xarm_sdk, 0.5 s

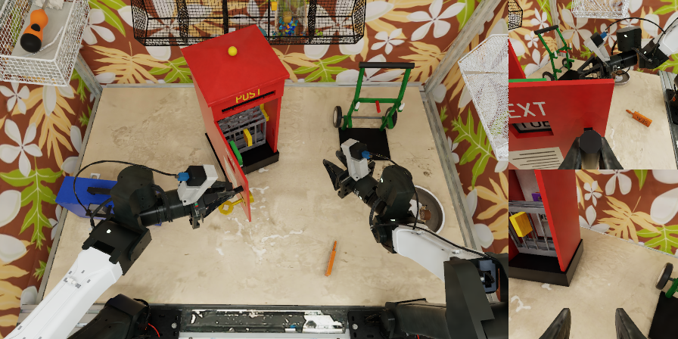R 380 -177 149, 80 55 -23, 57 -82 1, 40. L 249 75 256, 35 -91 -22, -93 -36 0, 16. Camera -5 10 855, 45 2 -89, 1 -100 -2
right.set_servo_cartesian([379.8, -176.9, 149.1, 178.6, -76.6, 36.1])
right.set_gripper_position(363)
left.set_servo_cartesian([248.7, 75.2, 256.4, -179.8, -77.2, -68.8])
left.set_gripper_position(152)

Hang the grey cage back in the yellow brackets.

right.set_servo_cartesian([379.9, -176.9, 149.5, 178.3, -76.7, 36.4])
right.set_gripper_position(365)
left.set_servo_cartesian([277.8, 18.0, 257.3, -181.9, -78.0, -40.9])
left.set_gripper_position(3)
